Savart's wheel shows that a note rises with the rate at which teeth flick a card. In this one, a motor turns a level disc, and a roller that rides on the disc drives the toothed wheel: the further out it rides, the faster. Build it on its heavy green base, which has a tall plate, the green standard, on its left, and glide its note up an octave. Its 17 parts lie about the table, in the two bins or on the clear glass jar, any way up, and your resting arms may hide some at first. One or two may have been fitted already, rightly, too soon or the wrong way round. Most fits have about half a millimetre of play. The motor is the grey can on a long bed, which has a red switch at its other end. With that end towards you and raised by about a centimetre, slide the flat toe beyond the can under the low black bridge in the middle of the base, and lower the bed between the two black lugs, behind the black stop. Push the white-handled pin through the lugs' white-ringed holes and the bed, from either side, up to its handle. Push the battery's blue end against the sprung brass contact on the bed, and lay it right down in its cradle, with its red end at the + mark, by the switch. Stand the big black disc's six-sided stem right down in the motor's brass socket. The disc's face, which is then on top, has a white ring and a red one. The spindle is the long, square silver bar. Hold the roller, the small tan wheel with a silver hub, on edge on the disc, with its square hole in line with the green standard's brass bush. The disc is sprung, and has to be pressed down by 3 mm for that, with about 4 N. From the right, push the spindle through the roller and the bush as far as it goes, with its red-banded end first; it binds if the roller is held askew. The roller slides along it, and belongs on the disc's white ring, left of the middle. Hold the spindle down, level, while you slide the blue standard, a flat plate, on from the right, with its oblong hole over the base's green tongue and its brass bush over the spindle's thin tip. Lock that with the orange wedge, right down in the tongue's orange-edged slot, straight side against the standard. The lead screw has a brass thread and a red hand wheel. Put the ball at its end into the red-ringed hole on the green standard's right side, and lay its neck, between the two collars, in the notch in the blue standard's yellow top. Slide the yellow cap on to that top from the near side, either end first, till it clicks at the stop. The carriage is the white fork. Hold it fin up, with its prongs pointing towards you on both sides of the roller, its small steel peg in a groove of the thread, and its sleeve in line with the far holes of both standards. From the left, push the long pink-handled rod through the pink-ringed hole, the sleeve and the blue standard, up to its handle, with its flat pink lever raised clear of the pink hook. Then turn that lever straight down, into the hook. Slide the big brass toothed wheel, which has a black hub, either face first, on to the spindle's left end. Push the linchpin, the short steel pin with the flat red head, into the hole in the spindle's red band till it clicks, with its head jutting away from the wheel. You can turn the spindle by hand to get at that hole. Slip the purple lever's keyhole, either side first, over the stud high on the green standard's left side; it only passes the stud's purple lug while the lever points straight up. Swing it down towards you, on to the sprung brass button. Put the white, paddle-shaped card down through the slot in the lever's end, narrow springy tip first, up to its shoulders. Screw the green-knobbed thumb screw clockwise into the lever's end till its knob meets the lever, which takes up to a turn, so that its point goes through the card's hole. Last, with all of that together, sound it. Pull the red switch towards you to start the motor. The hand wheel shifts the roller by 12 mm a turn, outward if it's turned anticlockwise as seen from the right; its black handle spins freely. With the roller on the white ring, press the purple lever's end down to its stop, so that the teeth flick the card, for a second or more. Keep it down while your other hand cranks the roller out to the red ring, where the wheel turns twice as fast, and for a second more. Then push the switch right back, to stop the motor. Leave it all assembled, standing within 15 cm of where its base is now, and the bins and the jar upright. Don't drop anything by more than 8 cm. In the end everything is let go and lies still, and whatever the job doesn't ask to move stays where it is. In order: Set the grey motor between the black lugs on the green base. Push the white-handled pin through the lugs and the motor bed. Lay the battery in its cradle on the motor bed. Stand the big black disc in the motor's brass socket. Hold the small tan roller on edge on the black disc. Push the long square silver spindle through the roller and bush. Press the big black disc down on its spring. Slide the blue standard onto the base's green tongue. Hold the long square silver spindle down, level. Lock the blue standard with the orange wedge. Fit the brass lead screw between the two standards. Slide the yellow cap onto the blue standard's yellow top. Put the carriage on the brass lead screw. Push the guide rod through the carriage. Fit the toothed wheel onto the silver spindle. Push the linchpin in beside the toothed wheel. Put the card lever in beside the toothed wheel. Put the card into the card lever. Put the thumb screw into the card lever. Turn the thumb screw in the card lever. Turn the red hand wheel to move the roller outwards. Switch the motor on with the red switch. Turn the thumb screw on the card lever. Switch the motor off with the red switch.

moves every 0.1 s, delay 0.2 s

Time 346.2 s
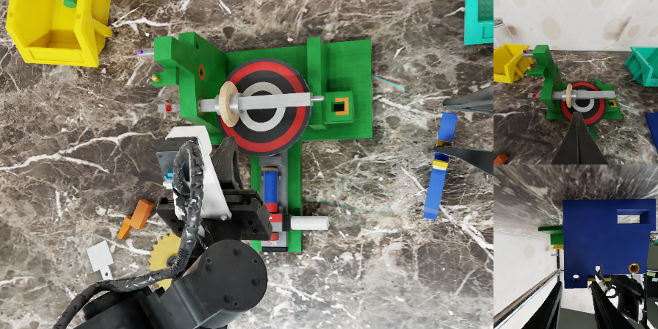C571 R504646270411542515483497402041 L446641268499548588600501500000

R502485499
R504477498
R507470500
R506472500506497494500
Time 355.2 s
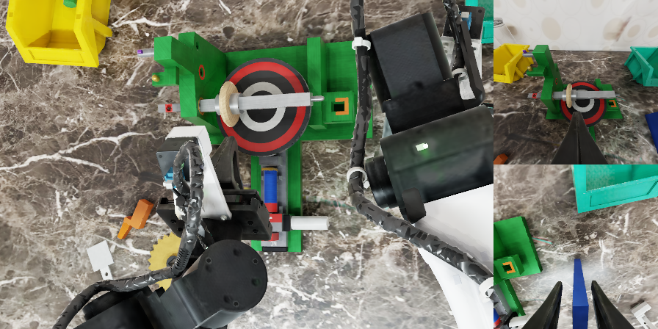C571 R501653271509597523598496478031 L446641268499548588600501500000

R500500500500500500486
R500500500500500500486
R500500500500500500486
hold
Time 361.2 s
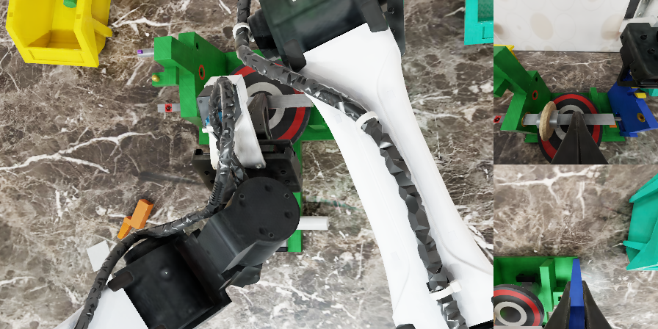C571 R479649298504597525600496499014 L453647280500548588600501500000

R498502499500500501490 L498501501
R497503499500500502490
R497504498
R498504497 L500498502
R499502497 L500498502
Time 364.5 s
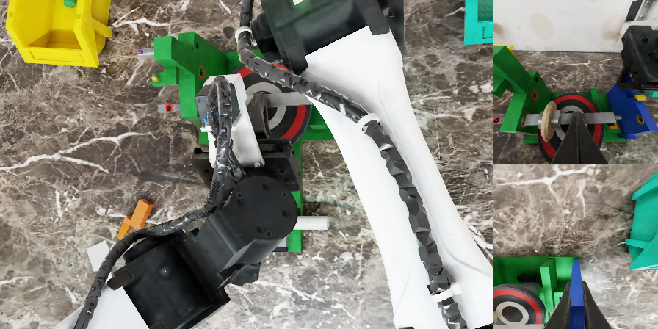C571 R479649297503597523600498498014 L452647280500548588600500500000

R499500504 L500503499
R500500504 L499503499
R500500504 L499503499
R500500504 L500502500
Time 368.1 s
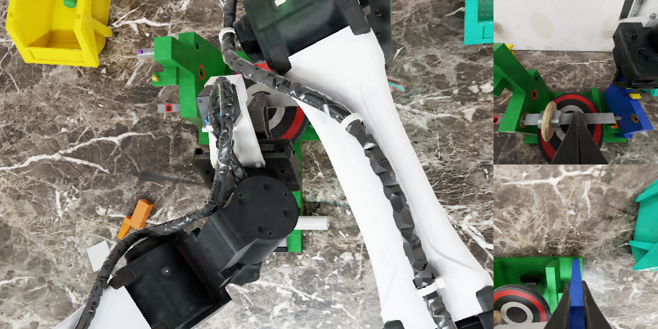C571 R475649298503597525600498498014 L452648280500548588600501500000

R504501499
R504501499
R504501499
R504501499
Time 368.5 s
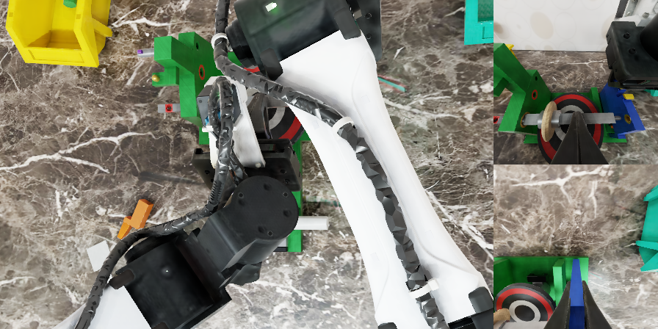C571 R474649298501597525600499498014 L452648280500548588600501500000

R504501499
R503501499
R503501499
R503501499
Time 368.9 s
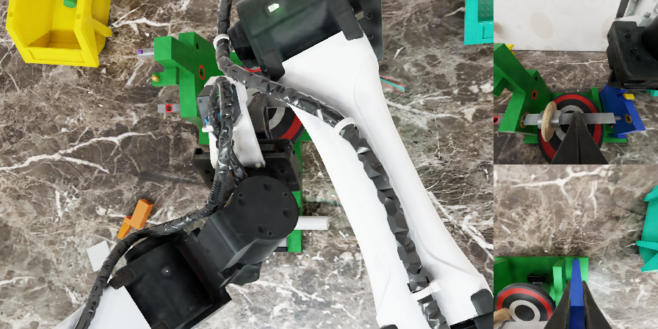C571 R474649298501597526600500498014 L452648280500548588600501500000

R503501499
R503501499
R502501499
R502501498
R501501498
R501501499
R501501499 L500498499
L500495498
L500495498
L500496498
L500495499
L500495499
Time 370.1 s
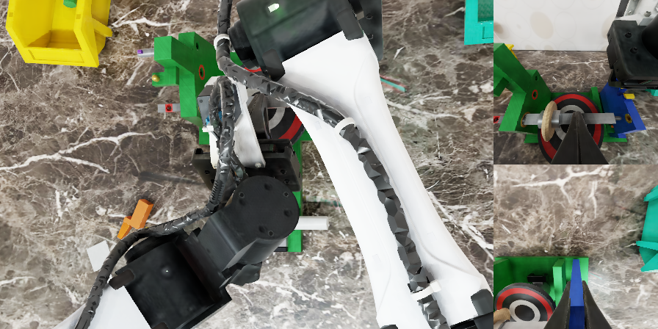C571 R474649298501597526600500498014 L452648280500549587600501500000

L500495499
L500495499
L500495499
L500495499
L500496499
L500496499
L500495499
L500495499
L500496500
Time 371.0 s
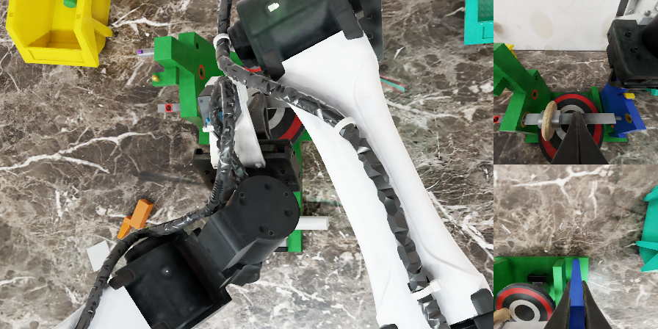C571 R474649298501597525600499498014 L452648280499549587600502500000

L500496500
L501496500
L501496500
L501496501
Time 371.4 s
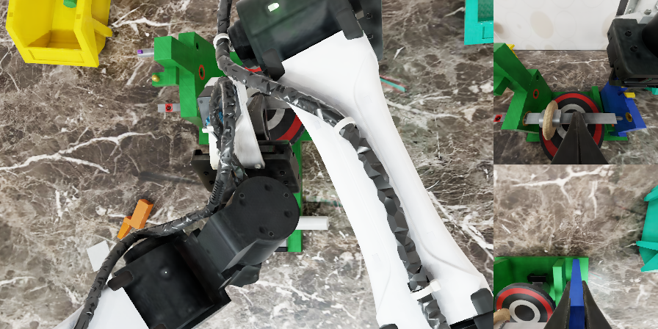C571 R474649298501597525600499498014 L452648279499549587600502500000

L500497501
L501498501
L501498501
hold
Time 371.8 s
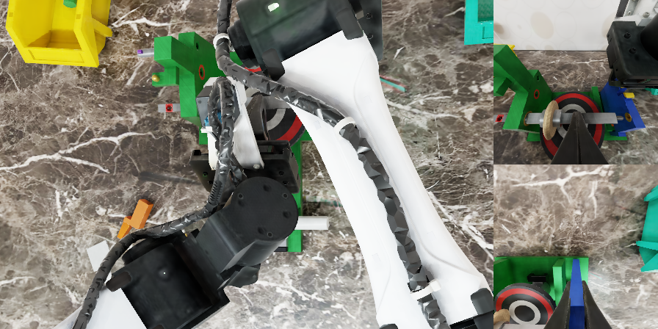C571 R474649298501597525600499498014 L452647279499549587600502500000

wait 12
R498501499
R496501498
R494501498
R492501499
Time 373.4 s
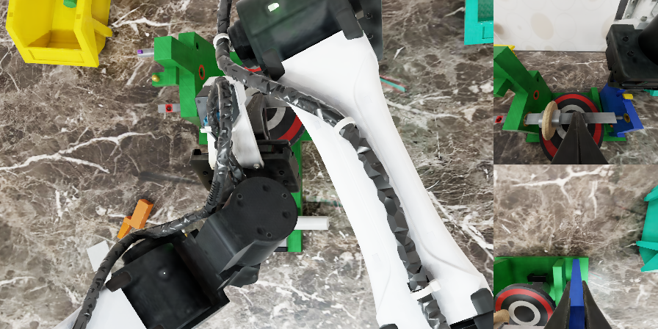C571 R474649298501597525600499498014 L452647280500548587600501500000

R490501499
R488501499
R487501498
R485501498
R484501497499502502490
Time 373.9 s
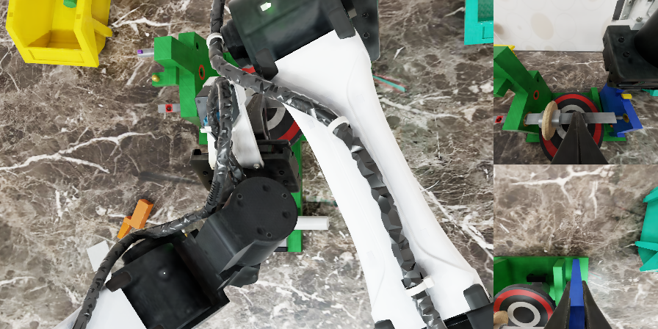C571 R473649298503597525600497499014 L452647280500548587600501500000

R482501497
R483501497500502503490
R483501497500502504490
R484501498500502504490
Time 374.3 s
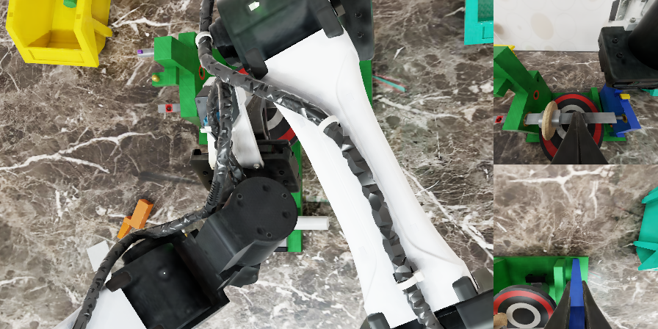C571 R473649298506597524600494500014 L452647280500548587600501500000

R483501498500502505490
R484501498500502505490
R484501498501502505490
R484501498501502505490
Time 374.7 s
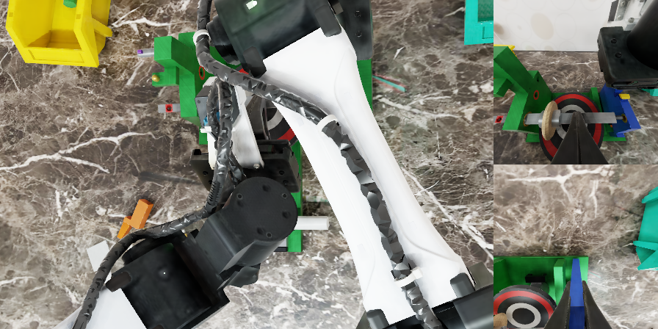C571 R473649298507597524600493500014 L452647280500548587600501500000

R485501498501502505490
R485501498501502505490
R485501498500502505490
R485501498500502505490
R485501498500502505490
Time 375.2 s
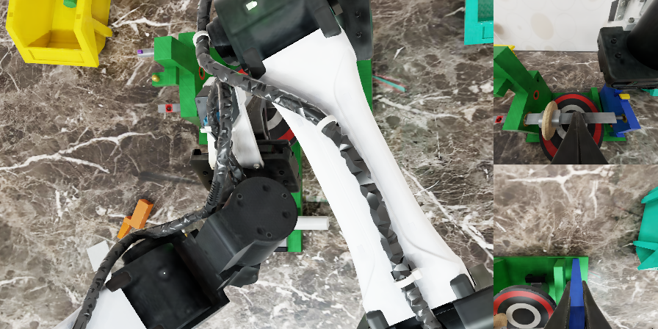C571 R473649298507597524600493500014 L452647280500548587600501500000

R485501498500502505490
R485501498500502505490
R486501498500502505490
R485501498500502505490
R485501498500502505490
R485501498500502505490
R485501498500502505490
R486501498500502505490
R485501498500502505490
R486501498500502505490
R487501498500502505490
R488501498500503506490
R489501497499503507490
R489501497499503507490
R490501496498504508490
R491501496497504509490
R491501496497503509490
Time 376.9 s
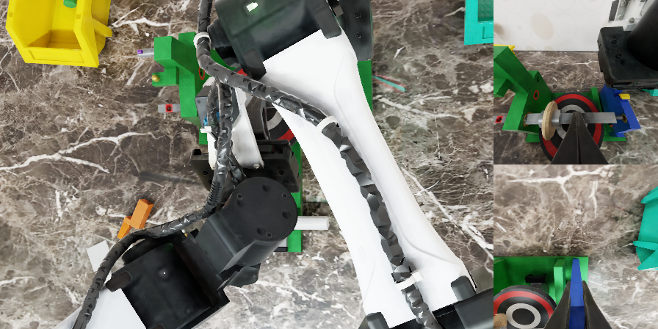C571 R473649298506597525600493500014 L452647280500548587600501500000

R490500495497502508490
R489500495497501508490
R489500495497500508490
R489500495497500508490
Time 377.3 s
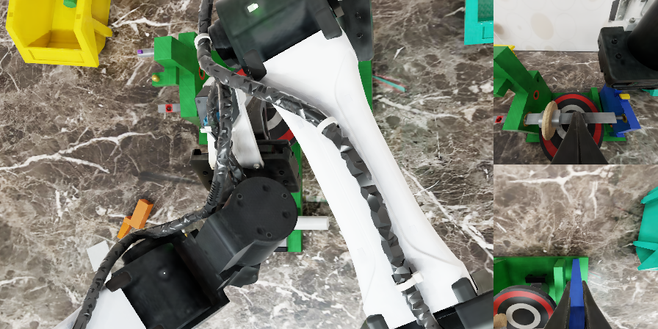C571 R473649298506597525600494500014 L452647280500548587600501500000

R489501495497500508490
R489500495497501508490
R489500495497500508490
R489500495497500508490
R489500495497500508490
R489500495497500508490
R489501495497500508490
R489500495497500508490
R489500495497501508490
R489500495497500508490
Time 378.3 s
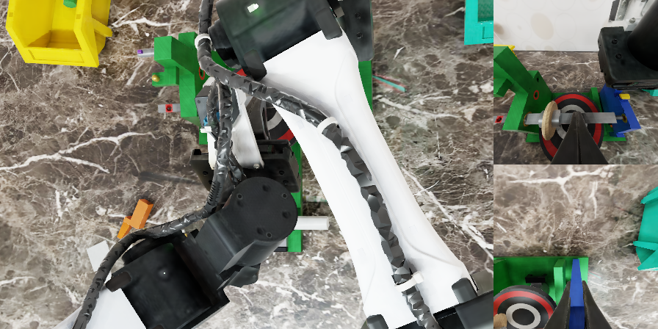C571 R473649298506597525600494500014 L452647280500548587600501500000

R489500496497500508490
R489500495497501508490
R489500495497501508490
R489500495497500508490
R489501495497500508490
R489500495497500508490
R489501495497500508490
R489501496497501509490
R490501496497501509490
R491501497497501509490
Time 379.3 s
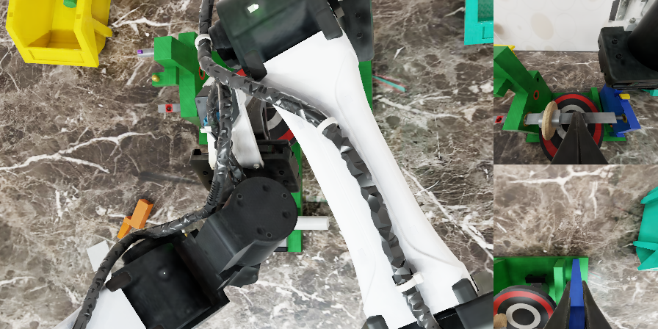C571 R473649298506597525600494500014 L452647280500548587600501500000

R491501497498502510490
R492501498498502510490
R492501498498502510490
R492501499498502510490
